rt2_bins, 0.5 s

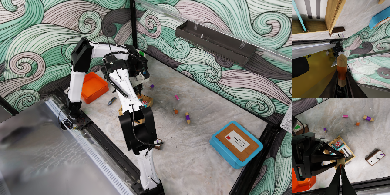R 244 44 226, 50 0 -87, -29 -94 -16, 5. L 267 47 193, -42 -81 -41, 71 -57 40, 20. Camera -96 -360 821, 46 44 -77, 69 -72 0

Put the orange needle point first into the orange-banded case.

0 128 128 128 128 128 128 208 128 128 129 128 128 128 233
